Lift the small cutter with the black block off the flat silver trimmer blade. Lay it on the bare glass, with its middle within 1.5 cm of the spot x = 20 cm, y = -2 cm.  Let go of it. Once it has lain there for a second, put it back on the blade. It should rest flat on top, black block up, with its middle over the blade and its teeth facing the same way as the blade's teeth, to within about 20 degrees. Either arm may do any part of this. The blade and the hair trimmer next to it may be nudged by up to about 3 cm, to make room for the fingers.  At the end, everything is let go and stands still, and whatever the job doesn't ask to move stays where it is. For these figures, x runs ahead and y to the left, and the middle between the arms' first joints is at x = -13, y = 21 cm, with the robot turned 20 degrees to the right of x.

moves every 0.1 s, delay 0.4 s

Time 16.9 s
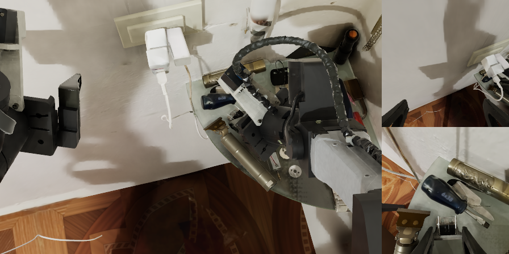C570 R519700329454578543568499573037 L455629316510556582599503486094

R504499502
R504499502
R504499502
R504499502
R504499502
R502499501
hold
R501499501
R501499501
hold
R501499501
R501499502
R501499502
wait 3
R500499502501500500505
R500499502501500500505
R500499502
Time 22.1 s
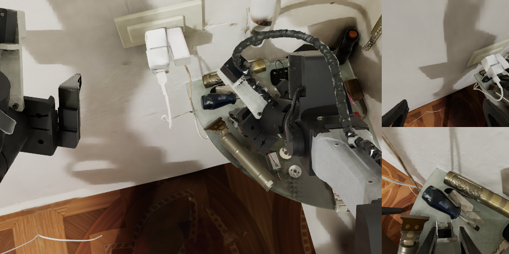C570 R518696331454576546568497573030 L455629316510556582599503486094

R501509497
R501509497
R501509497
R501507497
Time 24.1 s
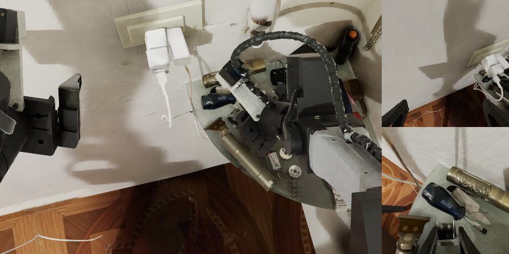C570 R518698331453577544567499574027 L455629316510556582599503486094

R502502498499501499495
R502502499499501499495
R502502498499501499506
R502502498
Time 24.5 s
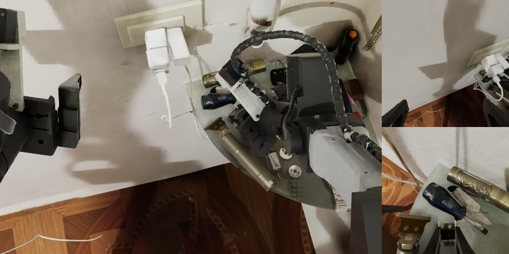C570 R518698331453577543567500574020 L455629316510556582599503486094

R501494501502501499500
R501487502504501500500
R501484503505501500500
R501481504505501500500
R499481504506500501500
R497481505506499502500
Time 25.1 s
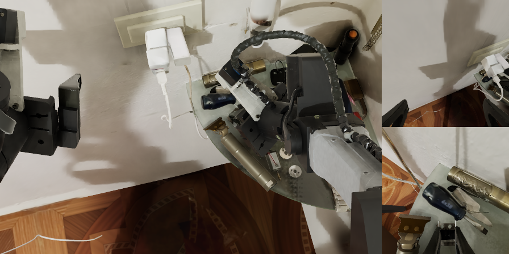C570 R518698331453577543567500574020 L455629316510556582599503486094

R496481507507499503500
R496481507507499503500
R496481508507499503500
R495481507507499503500
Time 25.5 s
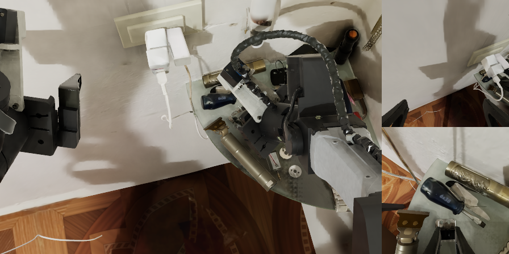C570 R519698330456579543569498573020 L455629316510556582599503486094

R495482508507499503500
R496486507505499503500
R496491505504499503500
R497495504502499502500
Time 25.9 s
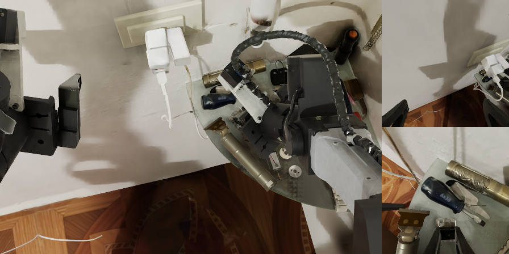C570 R519698330456579543569498573020 L455629316510556582599503486094

R497496503
R498498502
R499498502
hold
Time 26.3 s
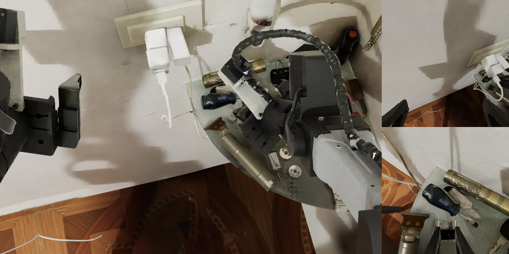C570 R519694331455576547568496573020 L455629316510556582599503486094

hold
hold
R506496503501500501500
R512494506502499502500
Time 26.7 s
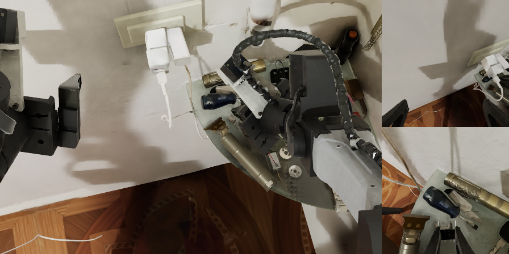C570 R518694331454575547568496573020 L455629316510556582599503486094

R516494507503498502500
R519495509503498502500
R517502507503497502500
R514508505502496502500
R510511503501496501500
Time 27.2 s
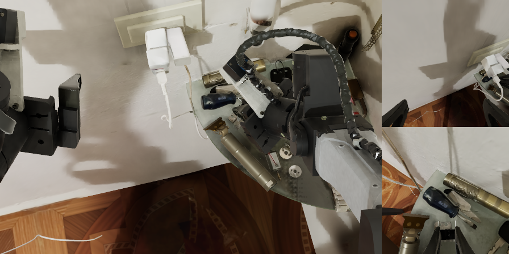C570 R520693332453574548568497573020 L455629316510556582599503486094

R505515501499496500500
R501514500498497500500
R500514500498497500500
R500514499497498500500
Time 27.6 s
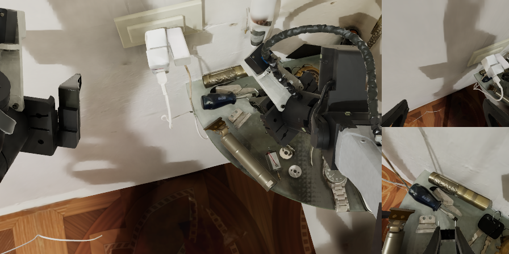C570 R526692334451571551569496572020 L455629316510556582599503486094

R501515499497498499500
R501513500
R501513500
R501513499498499499500
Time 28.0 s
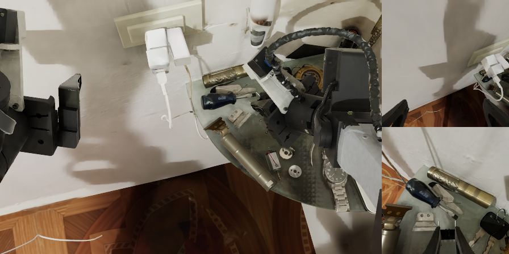C570 R526694334449571549568498574020 L455629316510556582599503486094

R501512499
R501511499
R501510498
R501510498
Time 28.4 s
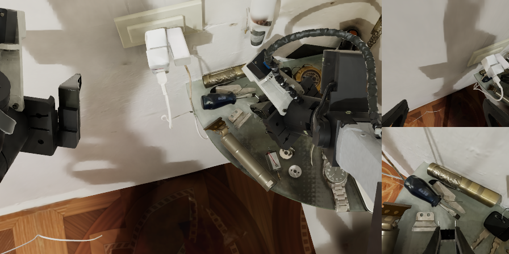C570 R526696334449572547567499574020 L455629316510556582599503486094

R501510498
R501510498
R501509498
R501505499
R501502500
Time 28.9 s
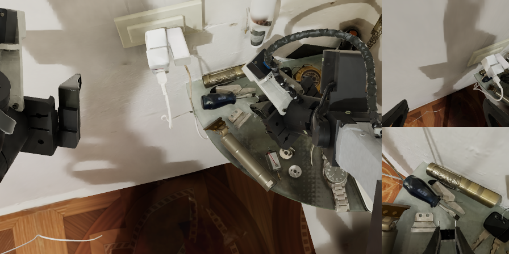C570 R526697334449572547567499574020 L455629316510556582599503486093

R501502500
R502502500
R502503499
R501502498
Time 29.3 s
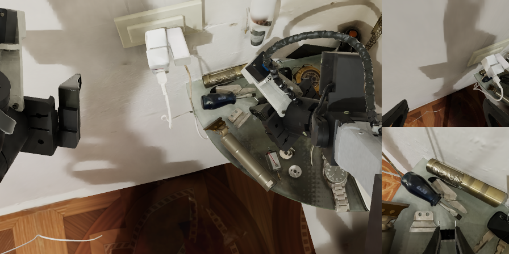C570 R526698334449573546567499574020 L455629316510556582599503486093

R501502498
R501502498
R501502498
R501502498
R501502498
R501499499
R501495500500500500500
R502495501
R503495502
R503494505502501500500
R504494507503502500500
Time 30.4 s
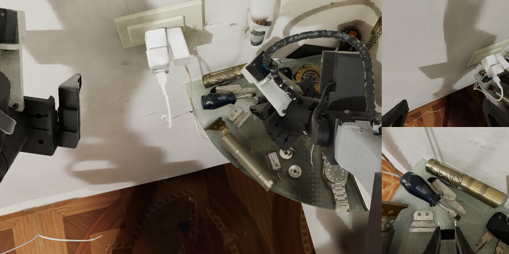C570 R526698334449572546566499575020 L455629316510556582599503486093

R502494506503501500500
R502494506503501500500
R501494506
R501494506
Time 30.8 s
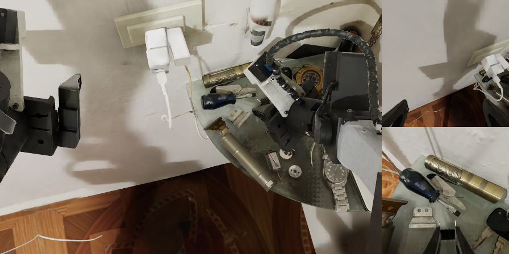C570 R527699333449573545567501574020 L455629316510556582599503486093

R500494506
R500494506
R500494506
R500494505
R500494505
R500495504
R500496503
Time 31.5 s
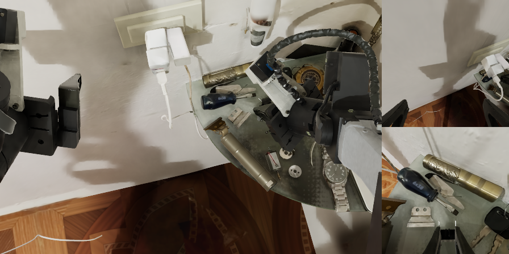C570 R528699333450573546567500574020 L455629316510556582599503486093

R499497501
R499498500
hold
hold
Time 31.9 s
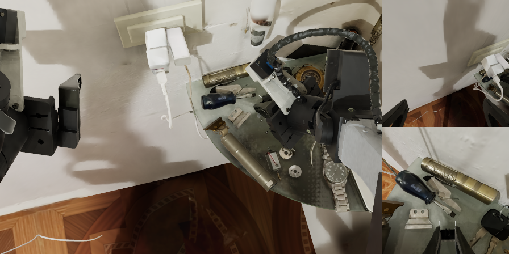C570 R528698335450573547567499574020 L455629316510556582599503486093

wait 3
R500501499
R500503498499500500500
R500504497
R500506497
R500506497
R500506496
R499506496
R500507496
R500507495
